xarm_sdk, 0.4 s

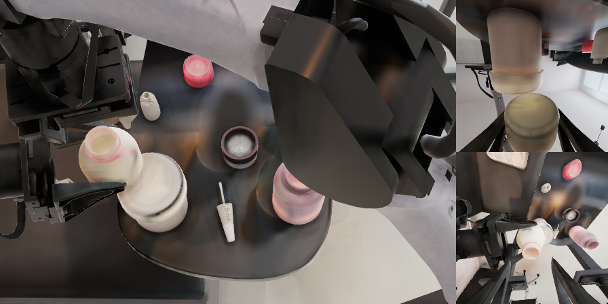R 299 71 806, -2 -2 -100, -11 -99 2, 59. L 296 72 728, -12 -97 -19, 99 -12 -2, 64. Camera -5 9 1328, 40 -9 -91, -32 -95 -5
right.set_servo_cartesian([298.5, 70.9, 805.6, 178.8, 1.0, -6.3])
right.set_gripper_position(544)
left.set_servo_cartesian([296.4, 71.5, 728.3, -175.1, 79.2, 87.8])
left.set_gripper_position(596)

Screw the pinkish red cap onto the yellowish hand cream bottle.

right.set_servo_cartesian([327.2, 41.8, 824.4, 179.2, 2.0, 21.7])
right.set_gripper_position(552)
left.set_servo_cartesian([297.3, 71.8, 730.3, -175.3, 79.7, 87.9])
left.set_gripper_position(224)
